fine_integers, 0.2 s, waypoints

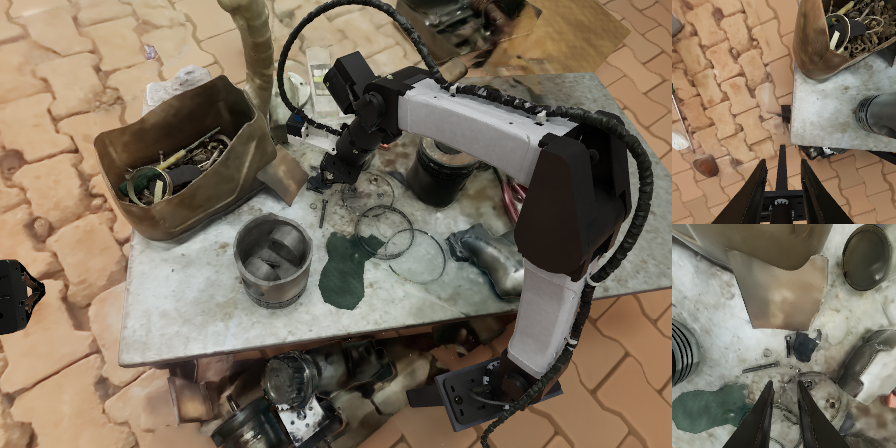R 428 -118 84, 20 25 -95, 81 -58 2, 26. L 244 299 215, 41 -2 -91, -4 -100 0, 36. Camera 53 46 623, 43 -24 -87, -27 -96 13
42786,-11774,8427,-26458,-13648,-4489,2563,24350,29924,21461,30600,-542,6619,3554

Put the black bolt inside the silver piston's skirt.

43260,-11711,5966,-26290,-13543,-4259,2584,24352,29892,21514,30632,-567,6639,3656
